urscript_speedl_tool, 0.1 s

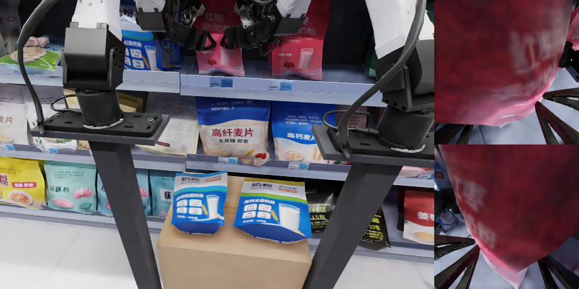R 59 166 882, -52 34 78, 83 1 56, 87. L -43 172 892, 68 34 65, 70 -2 -72, 88. Camera 282, 1 56 83, 100 -1 0

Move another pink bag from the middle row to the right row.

speedl(in_tool([0.015, -0.043, 0.015, 0.10, 0.06, -0.02]), a=5) # right
rq_move(41) # right
speedl(in_tool([0.014, 0.039, 0.022, -0.08, 0.03, 0.05]), a=5) # left
rq_move(42) # left
